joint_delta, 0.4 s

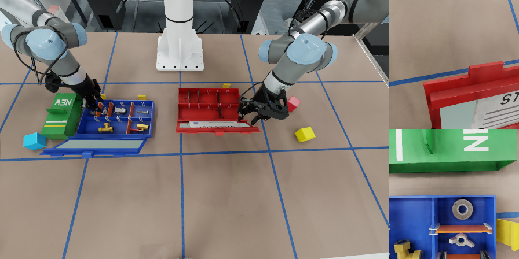R joints 37 -84 112 -79 114 154, 382 -361 74, -1 0 -100, -100 4 1, 45. L joints -45 -111 -101 -111 -118 -52, 510 259 138, 15 -21 -97, -22 -96 17, 55. Camera 803 7 704, -41 7 -91, 5 100 5

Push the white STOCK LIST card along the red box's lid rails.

R500500500500500500499 L510473513510509493500
